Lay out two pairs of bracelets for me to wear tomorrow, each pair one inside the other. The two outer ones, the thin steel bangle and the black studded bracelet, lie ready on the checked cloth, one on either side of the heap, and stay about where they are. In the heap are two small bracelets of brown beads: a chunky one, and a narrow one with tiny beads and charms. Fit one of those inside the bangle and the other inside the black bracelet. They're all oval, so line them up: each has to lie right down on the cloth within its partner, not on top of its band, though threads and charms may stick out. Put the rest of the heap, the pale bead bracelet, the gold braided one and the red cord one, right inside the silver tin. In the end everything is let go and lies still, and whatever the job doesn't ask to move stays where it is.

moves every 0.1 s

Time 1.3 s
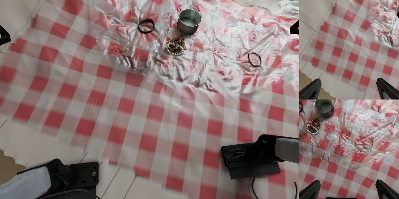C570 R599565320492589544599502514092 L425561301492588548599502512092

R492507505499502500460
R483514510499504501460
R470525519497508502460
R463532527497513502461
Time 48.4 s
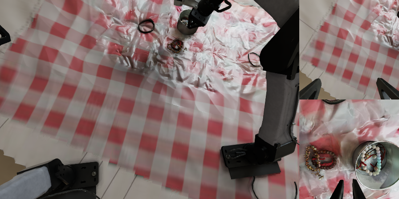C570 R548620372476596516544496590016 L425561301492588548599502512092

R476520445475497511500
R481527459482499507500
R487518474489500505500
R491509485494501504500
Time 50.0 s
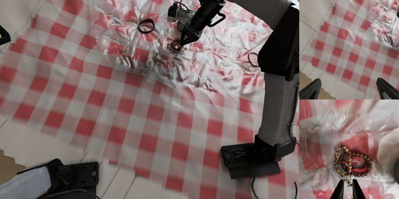C570 R542628359469595496542518589016 L425561301492588548599502512092

R501495501
R501497501
hold
hold
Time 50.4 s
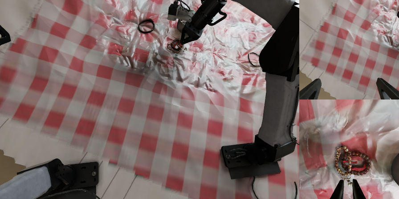C570 R542626360469595497542517589016 L425561301492588548599502512092

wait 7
R497503503501500502500
R494504505502499505500
R491505505502498506500
R490506504502498507500
R491507502501498506500
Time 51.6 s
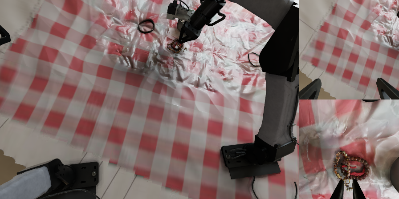C570 R540627361465593499541517590016 L425561301492588548599502512092

R493509500500498504500
R493509500
R494511499499498501500
R495515498
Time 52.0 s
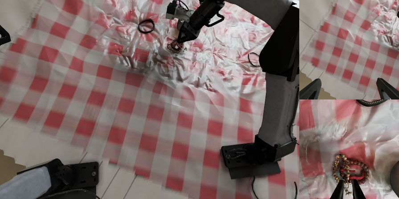C570 R539628362463593500540516590016 L425561301492588548599502512092

R495519497496499500500
R494521497496499499500
R493524496495499499500
R493524496495499499500
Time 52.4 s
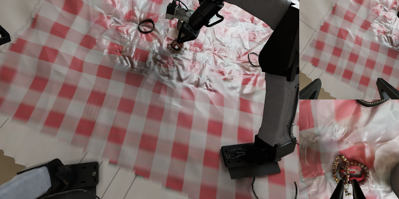C570 R538629362463593500540516590016 L425561301492588548599502512092

R494522497496499499500
R495518498496499500500
R495516499497499500500
R495516499497499500500
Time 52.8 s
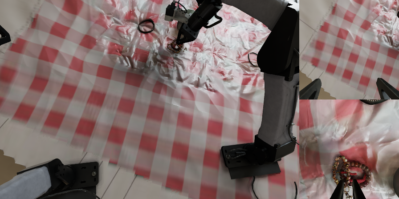C570 R538630362463593499540517590016 L425561301492588548599502512092

R495517499497499500500
R496515498497499500500
R497509498
R498501500
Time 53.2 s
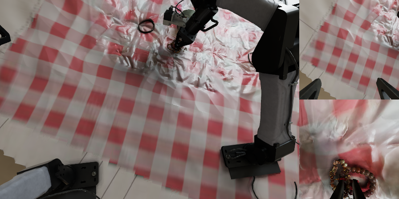C570 R537634361463593496540520590016 L425561301492588548599502512092

R498497501
R499498501
hold
hold
hold
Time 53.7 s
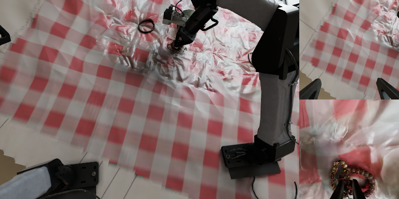C570 R537634361463593496539520590016 L425561301492588548599502512092

R500500499500500499484
R500500500500500499484
R501500500
hold
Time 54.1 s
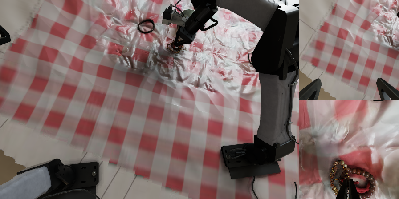C570 R536634361463593496539519590005 L425561301492588548599502512092

R502501500
R502501500
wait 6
R501493501501500500497
R501485501502500501497
R502473502503502502497
R503461502504503503497
R517453500503506503497
R531447497502509504497
R552451492498515503497
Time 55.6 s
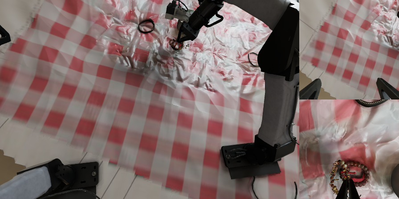C570 R540626362462592501543517589005 L425561301492588548599502512092

R569464485492520502497
R577477480487523501497
R577484476484525501497
R575485473483526502497
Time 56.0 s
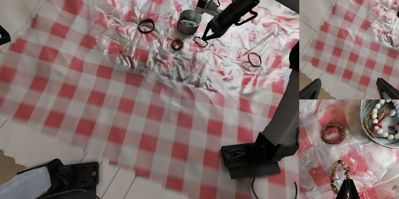C570 R566623360463593501564524573005 L425561301492588548599502512092

R573483472483527502497
R572483471483528502497
R571486471483528501497
R570490469483527501497
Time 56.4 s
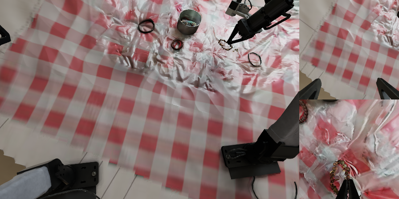C570 R592622357464593500582532547005 L425561301492588548599502512092

R570493468483526500497
R567495469483524500497
R564498471484522499497
R556502475485517500497
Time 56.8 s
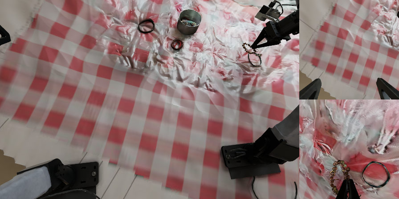C570 R615622352465593500592535520005 L425561301492588548599502512092

R549508476485514500497
R535514477485510502497
R524517478486507502497
R510517481488503503497
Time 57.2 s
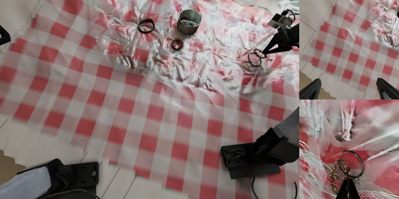C570 R628627349465594496593535507005 L425561301492588548599502512092

R502515484489502503497
R499508486491501503497
R499502487493501502497
R499498488494501502497
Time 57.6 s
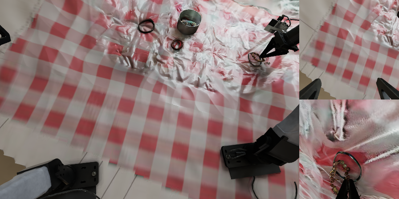C570 R628631348464593493593536505005 L425561301492588548599502512092

R499497488494501502497
R499497488494501502497
R499497489494501502497
R499498489495501502497
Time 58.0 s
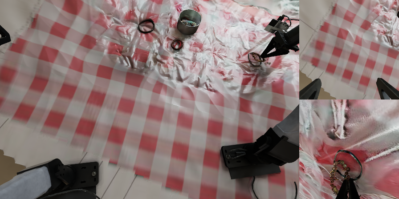C570 R628630347464593491593537505005 L425561301492588548599502512092

R499499491496501502497
R499500493497501501497
R499501495
R499501498
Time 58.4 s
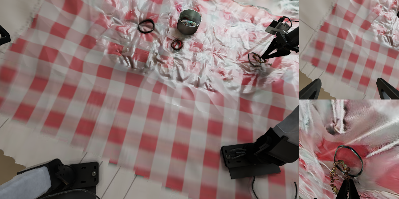C570 R628630345463592489593538503005 L425561301492588548599502512092

R499501499
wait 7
R500502501502500502497
R500503502504500503497
R501503505507500503497
